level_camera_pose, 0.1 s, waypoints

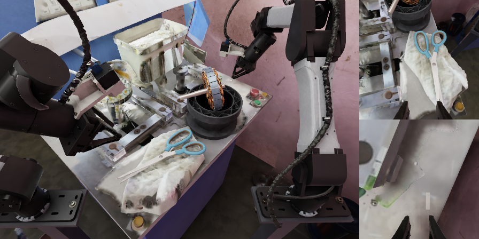R 223 466 712, -40 91 13, 31 0 95, 24. L -131 309 272, 56 72 40, 58 0 -81, 33. Camera 506, 0 71 70, 100 -1 0
R556616428460591513531500595024 L467577318556572540558500419033

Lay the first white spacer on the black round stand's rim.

R556617431460591512530500595023 L467577318556572540558500418034
